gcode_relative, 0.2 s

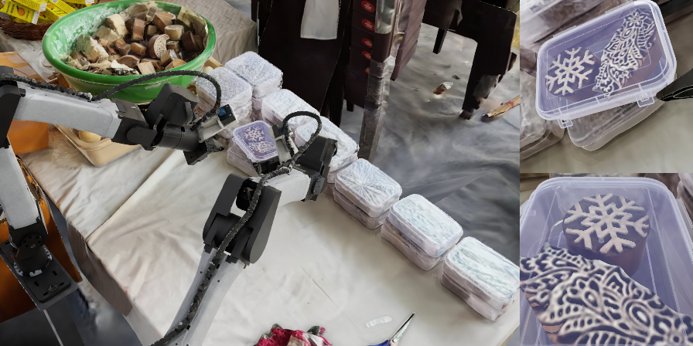R 558 80 68, 21 91 -37, 97 -23 -1, 88. L 438 137 156, 80 -1 -60, -32 -86 -41, 26. Camera -118 -596 917, 50 53 -68, 73 -68 0

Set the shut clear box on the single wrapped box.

T1 G91 G1 X0.0 Y0.0 Z0.0 A0.2 B-0.1 C0.0 S76.7
T2 G91 G1 X0.0 Y0.0 Z0.0 A0.0 B0.0 C0.0 S26.0
